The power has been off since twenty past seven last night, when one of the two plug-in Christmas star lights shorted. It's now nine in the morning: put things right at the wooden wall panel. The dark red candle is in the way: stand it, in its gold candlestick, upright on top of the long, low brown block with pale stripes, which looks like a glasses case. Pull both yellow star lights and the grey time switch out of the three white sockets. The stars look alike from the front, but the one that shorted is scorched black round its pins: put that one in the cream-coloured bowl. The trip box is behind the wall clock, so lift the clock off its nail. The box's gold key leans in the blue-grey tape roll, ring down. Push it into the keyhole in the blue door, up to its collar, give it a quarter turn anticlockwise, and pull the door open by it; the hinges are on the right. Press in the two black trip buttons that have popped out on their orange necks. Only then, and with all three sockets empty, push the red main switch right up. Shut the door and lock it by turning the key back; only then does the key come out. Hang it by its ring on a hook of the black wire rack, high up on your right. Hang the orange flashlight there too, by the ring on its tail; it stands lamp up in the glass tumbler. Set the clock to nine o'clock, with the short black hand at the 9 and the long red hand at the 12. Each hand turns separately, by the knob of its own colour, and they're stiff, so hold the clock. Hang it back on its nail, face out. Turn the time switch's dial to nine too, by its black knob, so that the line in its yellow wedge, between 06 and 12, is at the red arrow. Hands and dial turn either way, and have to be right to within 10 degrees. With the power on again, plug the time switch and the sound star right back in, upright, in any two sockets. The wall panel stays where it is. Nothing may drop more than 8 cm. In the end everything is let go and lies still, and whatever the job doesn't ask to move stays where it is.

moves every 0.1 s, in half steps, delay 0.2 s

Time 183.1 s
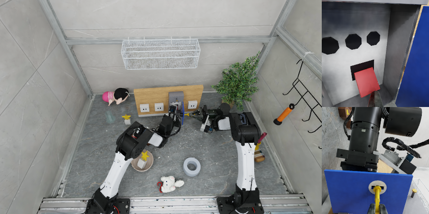C549 R539689395400500497500400496004 L524699411539509592592499461000

L488518514498494503500
L485514514498492503500
L484510512498494503500
L489506507
L496500502
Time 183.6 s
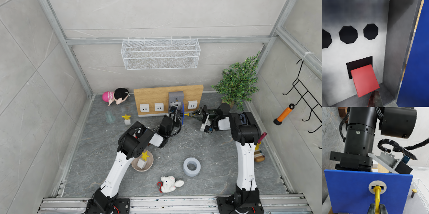C549 R539689395400500497500400496004 L524702413538509592593501462000

L503498499
L505496496
L505496496
L505496496
L504496498
L504496498
L504496498
L504496498
L504496498
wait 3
L500490500504500498500
L500484500506500497500
L500482500507500495500
L500476500510500494500
L501470498513500494500
L498468499514500492500
L498462499516500493500
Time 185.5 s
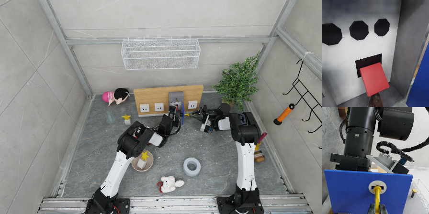C549 R539689395400500497500400496004 L522703413536510593593502463000

L498456499517500491500
L499454497517500491500
L499448497515500490500
L498442499516500488500
L498440499516500488500
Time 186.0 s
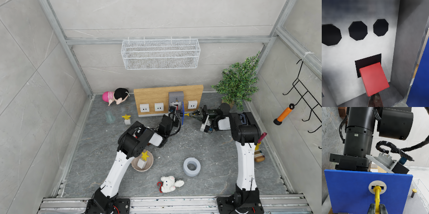C549 R539689395400500497500400496004 L522703413536509593593503463000

L498434499516500488500
L499430497515500490500
L499426497515500490500
L499422497516500488500
L498416499516500488500
L498412499516500488500
L499408497514500487500
L499402497516500488500
L499400497516500488500
L498400499517500487500
L498400499517500487500
L498402499518498485500
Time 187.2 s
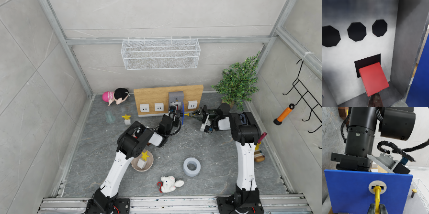C549 R539689395400500497500400496004 L522702413536511593593504463000

L498402499520500486500
L497402501521500484500
L497402501521498484500
L502406501520500486500
L501414503518500485500
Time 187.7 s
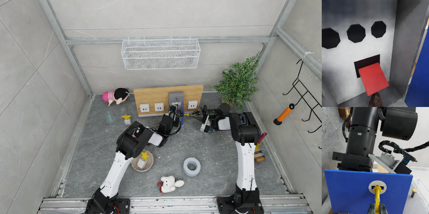C549 R539689395400500497500400496004 L523701412537511592593504463000

L497450505512498491500
L497474505508498493500
L497474505508498493500
L497488498501500498500
L494500490495500501500
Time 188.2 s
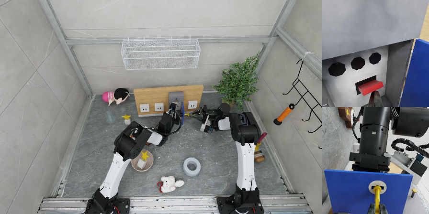C549 R539689395400500497500400496004 L523693412537506593593503463000

L490502478488500505500
L487508467483500506500
L479504451476500509500
L474548432461500519500
L472584424453502526500
L479586421453502526500
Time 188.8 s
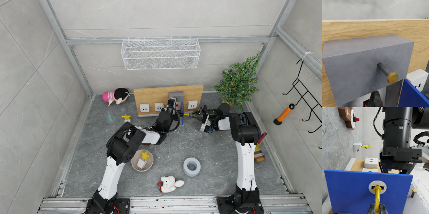C549 R539689395400500497500400495004 L519677407536501593593500464000

L491616439452504528500
L499646462454504529500
L502664480454504531500
L503666483454504531500
L504658484458504529500
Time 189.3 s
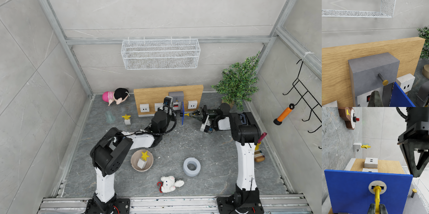C549 R539689395400500497500400495004 L516668399536502593593498464000

L504654484459504527500
L503642486462504526500
L504620489468502523500
L502584489476502518500
L500548493486502513500
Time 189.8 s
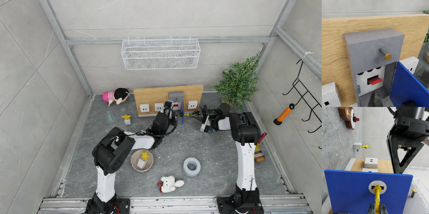C549 R539689395400500497500400495004 L516681398536516592593500464000

L498526496491500508500
L498514499495500504500
L498506499
hold
hold
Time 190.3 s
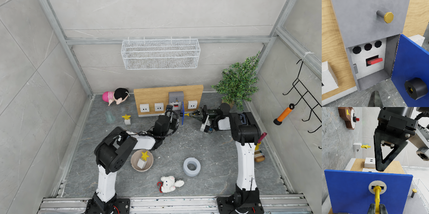C549 R539689395400500497500400495004 L516687397535524591593503463000

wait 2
R492500498500512500498 L476498489502506501508
R484500496500526500498 L454496476503510499508
R482502495497536501498 L433488464504516498518
R477500500500538500498 L424454468513518494513
R476498502501536498498 L427430470519520490507
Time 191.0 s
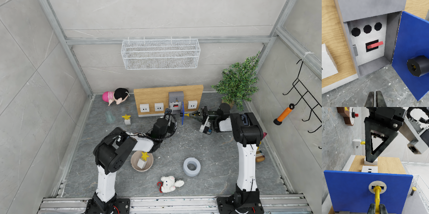C549 R539689394400499508501400496004 L510696392537531587592503460012

R482498503501528498498 L456430480519518490500
R484498504498528499498 L459442474518520492513
R481498505498530499498 L453450469517522494513
R479498504498534499498 L438456460516524496507
R484498504498528499498 L453452473516520496500
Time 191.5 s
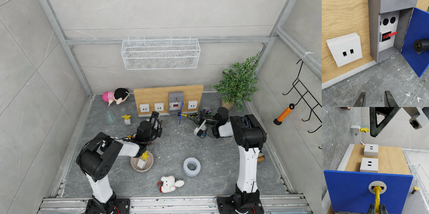C549 R535689393403499525500400495004 L496692386546528584588501452031

R484498507498530499498 L459448472519522495512
R484496507498532499498 L455454465516524496512
R483496506496536500498 L441460455515526497506
R489496507497530498498 L453458469515522497500
R485496510498536499498 L462462466514524499508
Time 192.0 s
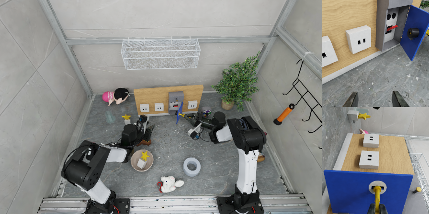C549 R531689393410498543500400495004 L482690379553526581584499446043

R480496511498546499498 L462472462513526501508
R475496511497554501498 L474478464511522502500
R476494514496558500498 L488480477511516502500
R477494517496560500498 L508482486508514502500
R478494518497560498498 L509484489508510502500
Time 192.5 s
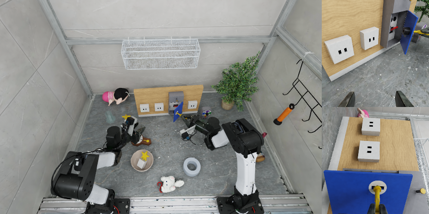C549 R527689394424498565499400496004 L472687375559521578580499439050

R479494520497560498498 L504484493508506502500
R481494521497560498498 L502482497508504502500
R482494524497560498498 L501486498506502501500
R483496525497558498498 L501490498
R491498520498544499498 L500496500
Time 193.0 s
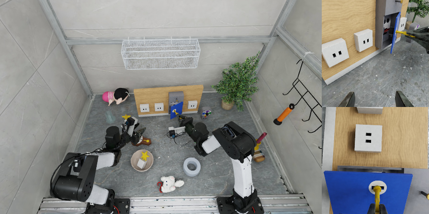C549 R522689397452499588499400498004 L474685374563520575577501436050

R494498519498540499498
R495498518497536498498
R494498519497538498498
R498498515498530496498
R498498515498530496498
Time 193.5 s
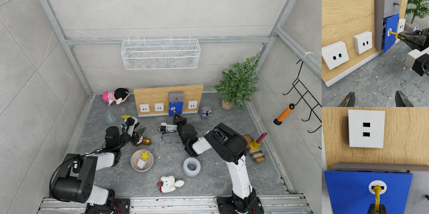C549 R519689400475499597499400499004 L474685374563519575577502436050

R498498515497530498498
R496498516497532498498
R500498512497524498498
R504498509498516496498
R505498507498508496498
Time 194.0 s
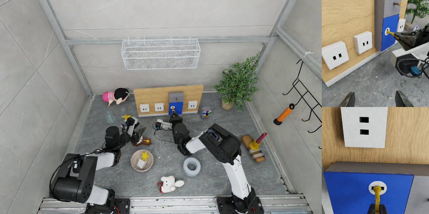C549 R517689402491499600499400499004 L474685374563519575577502436050

R503498506
R500498507
R500498507
R499498506
R499498506
R500498504498502512498
R500498504497502529498
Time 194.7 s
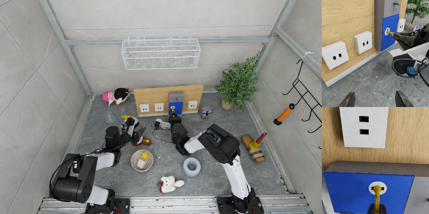C549 R517689402493500600498400500004 L474685374563519575577502436050

R500498504496500555498
R500498504495500578498
R500498504493500597498
R500498504492500611498
R500498504492500618498
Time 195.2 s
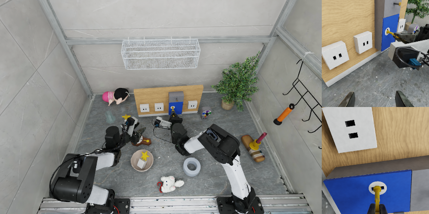C549 R517689402493500600528404502004 L474685374563520576577502436050

R500498504492500622498
R500498504492500622498
R500498504491500624498
R500498504493500621498
R500500504492498615498
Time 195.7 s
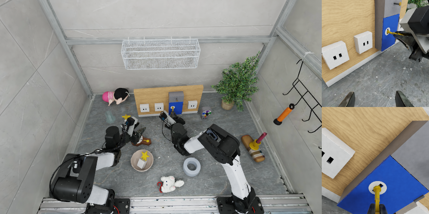C549 R517689402493500600584446505004 L474685374562520576577502436050

R500498504494500598498
R500498504494500582498
R500498504497500554498
R500498504497500533498
R500500504499500518498
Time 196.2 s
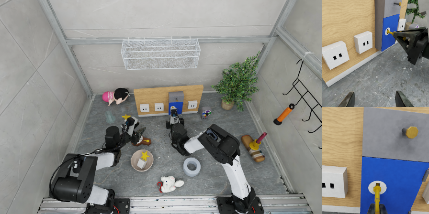C549 R517689402493499600600499507004 L474685374562520576577502436050

R500500504498500511498
R500498504
R500498504
R500498504
R500498504
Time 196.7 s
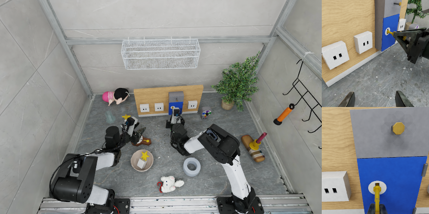C549 R517689402493499600600506507004 L474685374562520576577502436050

R500496504
R500496504501500498534
R500498504501500498534
R500488504503500502521
R501458505511502509500
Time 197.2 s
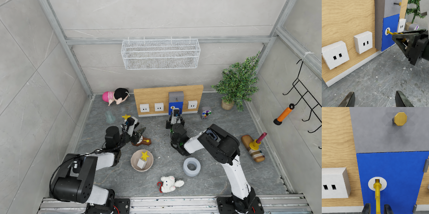C549 R517695402493505600600502507036 L474685374562520576577502436050

R501446505514502512500
R501446503514502512500
R500450479512502511500
R503458455511500509500
R506468437508498502500
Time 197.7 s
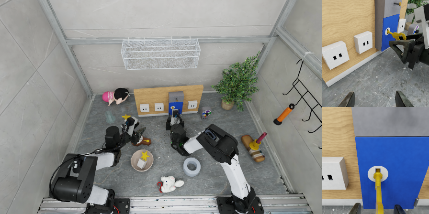C549 R517694402493504600600503507036 L474685374562520576577502436050

R507486428505496496500
R507492448507486483500
R511492472509480475500
R513490489515468462500
R514486496517456450500
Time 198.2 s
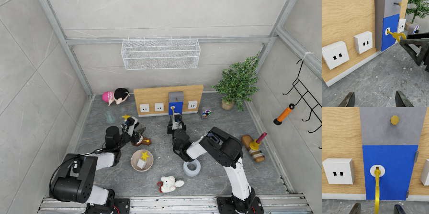C549 R519691393486500599599497514036 L474685374562520576577502436050

R511486497519448442500
R501484494521442439500
R495486488522438437500
R495494485522438434500
R501500487520440433500
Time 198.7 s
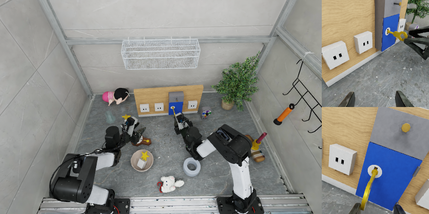C549 R523690395460500592586466538036 L474685374562520576577502436050

R507504488518442432500
R510508490524446438500
R509510496529450445500
R488514493539444456500
R475520491546438464500
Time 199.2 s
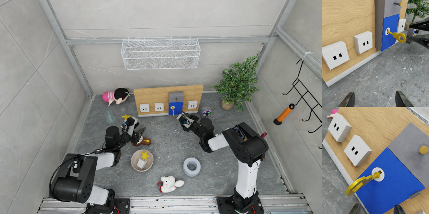C549 R528687397435507576553433551036 L474685374562520576577502436050

R474526492552436470500
R481530494555436472500
R481518489561436475505
R482508487562436476505
R483512486561436478500
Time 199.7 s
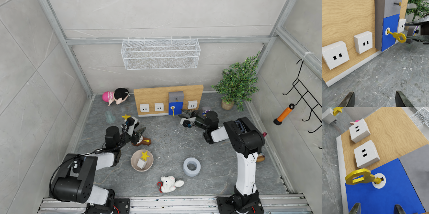C549 R526688400414500551522410538038 L474685374562520576577502436050

R485520487559438478500
R487530486547444478500
R491538483537452480500
R492542482518466485500
R496544484502480489500
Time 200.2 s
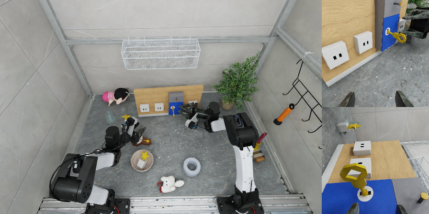C549 R525684402402496518504400501041 L474685374562520576577502436050

R496548486490490494500
R498546492487494495500
R499542495486496497500
R499542497486498497500
R499534497486500497500
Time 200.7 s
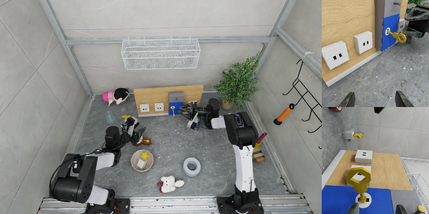C549 R524685400400499509501400494041 L474685374562520576577502436050

R498520499489500498500
R501508498
R501504498
R500504500
R500504500
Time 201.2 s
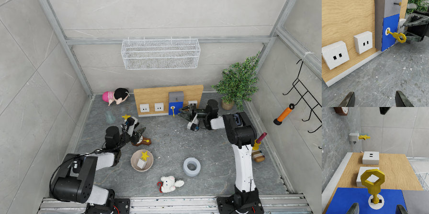C549 R524689400400500509500400499041 L474685374562520576577502436050

hold
hold
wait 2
R487502502502500501500
R475504504
R462504506505500503500
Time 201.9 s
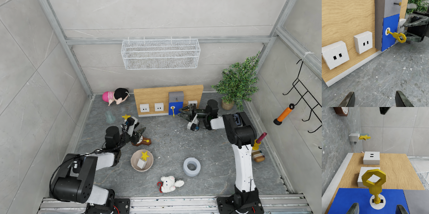C549 R524690400400500509500400501041 L474685374562520576577502436050

R457496510507500504500
R452484512509500505500
R456476512510502503500
R470474513510504503500
R482478511508504502500
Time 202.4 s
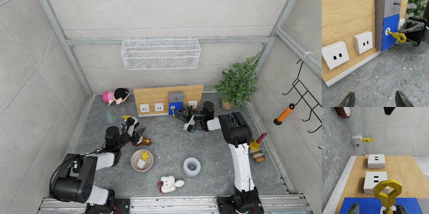C549 R518693400400500508500400503041 L474685374562520576577502436050

R490482510508502502500
R491482508508502502500
R491482508508502502500
R491482508508502502500
R492484507506500501500
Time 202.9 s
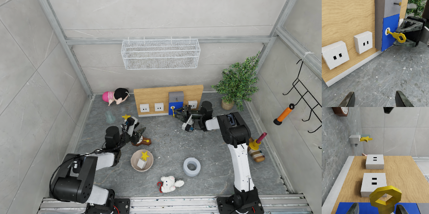C549 R517692401400500509501400502041 L474685374562520576577502436050

R494490503
R497496501
hold
R498500499500500500492
R500500500500500500492
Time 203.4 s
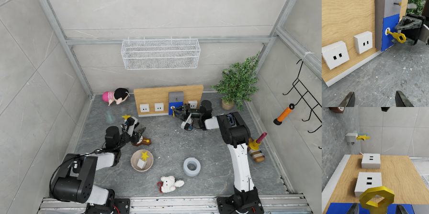C549 R516690402400499510501400500041 L474685374562520576577502436050

R500500500500500500484
R501500498500500500484
R501500498500500500484
R501502498500500500487
R501504498498500499489
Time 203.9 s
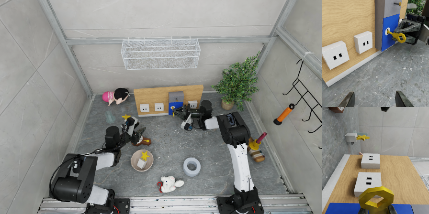C549 R516690402400498510502400498018 L474685374562520576577502436050

R501504498498500499490
R501504498498500499493
R501504498
R501504498
R501504498
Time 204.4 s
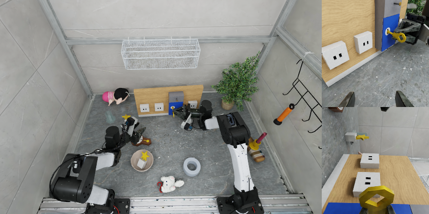C549 R516690402400498510502400498018 L474685374562520576577502436050

R501504498
R501504498
R501504498
R501504498
R501504498
R501504498
R501504498
hold
R502500497492492507490
R505496496488484514490
R506498490488482514490
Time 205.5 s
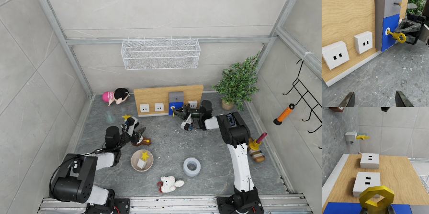C549 R516690402400498510502400499018 L474685374562520576577502436050

R504498484491482511490
R504498477494486506490
R502500476498490503490
R502502480502492501490
R503502479504494500490
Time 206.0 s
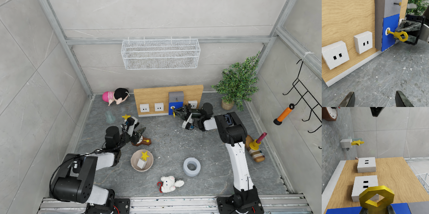C549 R516689400400492505508401506018 L474685374562520576577502436050

R503502479503494499490
R503502479
R503500479501494498490
R504500477501494498490
R503500479
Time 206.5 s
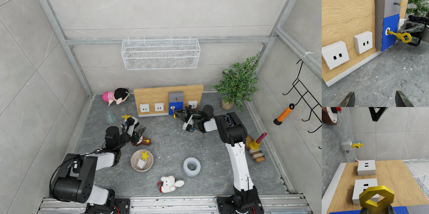C549 R517689398400491504509400505018 L474685374562520576577502436050

R502482489508496502490
R501470498514498503490
R500468500516498504490
R500466500516498504490
R500468500516498504490
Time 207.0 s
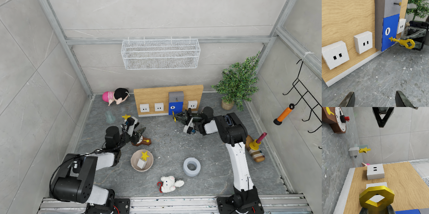C549 R517694395400494502506401512018 L474685374562520576577502436050

R501468503516500504490
R501472503514500503490
R500476504510500503490
R501482503506500501490
R501488503
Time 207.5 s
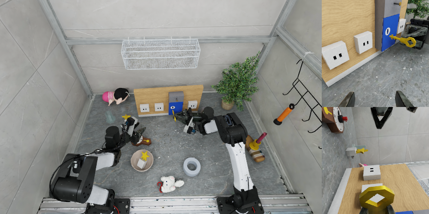C549 R517691395400492501508401507018 L474685374562520576577502436050

R500492500
hold
hold
R499504502
R499506502
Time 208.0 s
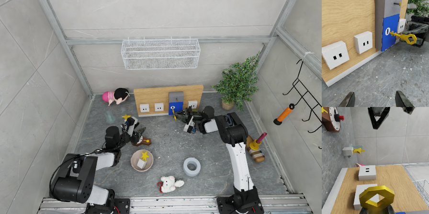C549 R517689395400492501508400505018 L474685374562520576577502436050

R500506500
R502504501
hold
hold
R502502476 L497502501490490497500
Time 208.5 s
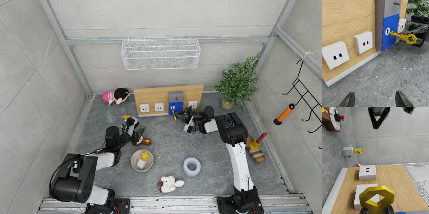C549 R517689395400492501508400505017 L474685374562520576577502436051

R504504454 L493506500479478493500
R519496442494512499490 L488510500464462486507
R532484444493522500490 L486518501453450482507
R555470448486540501490 L479528504442440481508
R573464457478554499490 L473532507438432480505
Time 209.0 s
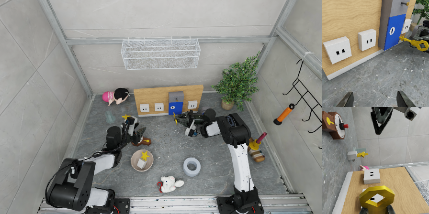C549 R520690386400494504506401511017 L474685373554526580584491446057

R593462459469568498490 L466534508435428481507
R608462468466576499490 L462540501435426481505
R621460470467580509490 L460542498432426482507
R631462473467582518490 L460544493432426482505
R640458477472580532490 L462548490431426484507
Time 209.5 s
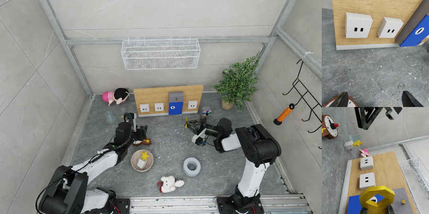C549 R536678372409497541513403522017 L472687375528550582594467487068

R643448480482578543490 L462556483430428485505
R644440481489576551490 L463560476429430487507
R646430478498574556490 L463554472429430487505
R648418474503574559490 L467550469430430485507
R650420471503574559490 L467548465430430485500
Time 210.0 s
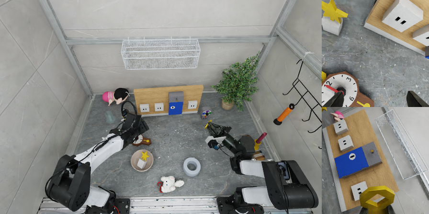C549 R563666365441485579543411515017 L469691376506576565583460539079

R652434472497572561490 L465548461429430487507
R655452476491572564490 L464548459427432486505
R655474483486570565490 L468544456427432486507
R656476486485570567490 L472542452427434483500
R650476487489572567490 L479536449432442486505
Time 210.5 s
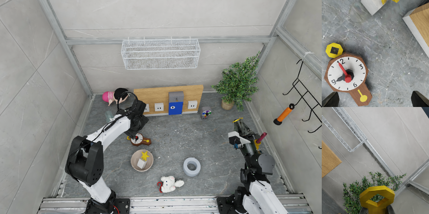C549 R589645354489461592569431479017 L465696377496594533554474580090

R644478481494572566490 L482532446438450488500
R633494482498574564490 L486522448453466494500
R624500477502576561490 L490516453467480497500
R610510478506578561490 L492512461477490500500
R599516476510578559490 L494510471482494503500
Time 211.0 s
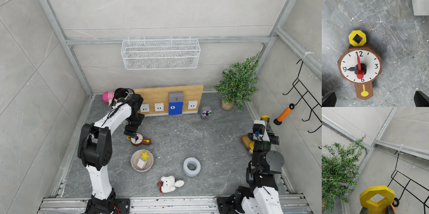C549 R614639351542470586574456448017 L463700374500600507528493596094

R592518472514580556490 L493508475485496503500
R590516464517582556490 L492508477486496504500
R582512462520584553490 L494508483489498503500
R577516461523582552490 L494508487491498504500
R571524465521582551490 L497504494
